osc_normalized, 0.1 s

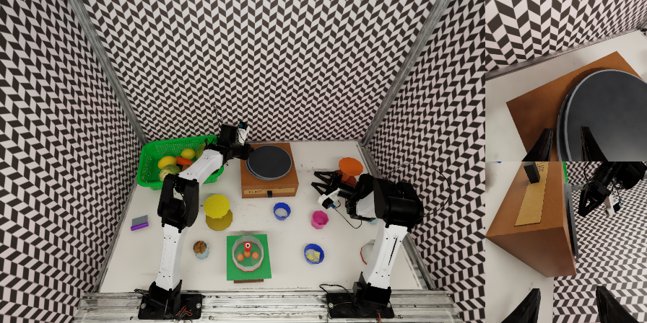R 434 -236 99, 51 86 -5, 15 -3 99, 55. L 568 44 145, 60 -51 -62, -50 -84 21, 27. Camera -111 55 892, 63 1 -77, 0 -100 -2

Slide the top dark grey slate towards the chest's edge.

[-0.006, -0.003, 0.002, 0.000, 0.000, 0.000, -0.15, 0.000, 0.000, 0.000, 0.000, 0.000, 0.000, 0.43]
